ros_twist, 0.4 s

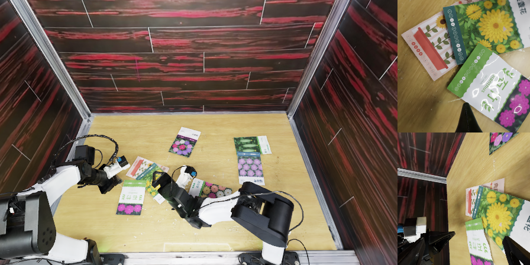R 272 81 121, 76 54 -36, -12 -44 -89, 95. L 294 269 71, 28 -40 -87, -82 -57 -1, 0. Camera -115 -64 883, 63 0 -77, -1 -100 -1

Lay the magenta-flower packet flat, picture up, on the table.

right_twist: {linear: {x: -0.090, y: 0.068, z: -0.003}, angular: {x: 0.19, y: 0.12, z: 0.03}}
right_gripper: {position: 0.095}
left_twist: {linear: {x: -0.001, y: -0.001, z: -0.029}, angular: {x: 0.01, y: 0.01, z: -0.03}}
left_gripper: {position: 0.000}
